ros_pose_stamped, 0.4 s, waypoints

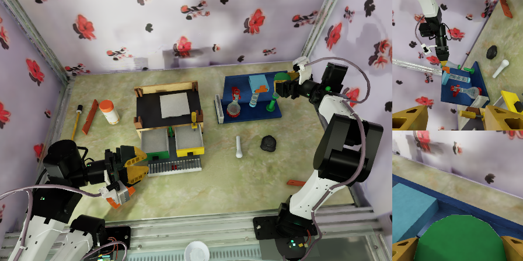R 475 -366 194, 79 51 -35, 54 -84 -1, 58. L 142 113 270, 21 -97 -15, -37 7 -92, 43. Camera -117 -19 841, 52 -2 -85, -7 -100 -2
right_pose: {position: {x: 0.4748, y: -0.3663, z: 0.1943}, orientation: {x: -0.788, y: -0.228, z: -0.548, w: 0.163}}
right_gripper: {position: 0.0580}
left_pose: {position: {x: 0.1424, y: 0.1131, z: 0.2696}, orientation: {x: 0.214, y: -0.729, z: 0.649, w: 0.048}}
left_gripper: {position: 0.0430}

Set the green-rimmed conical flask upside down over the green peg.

right_pose: {position: {x: 0.4756, y: -0.3672, z: 0.1862}, orientation: {x: -0.787, y: -0.225, z: -0.550, w: 0.166}}
right_gripper: {position: 0.0177}
left_pose: {position: {x: 0.1425, y: 0.1130, z: 0.2698}, orientation: {x: 0.213, y: -0.728, z: 0.649, w: 0.048}}
left_gripper: {position: 0.0442}
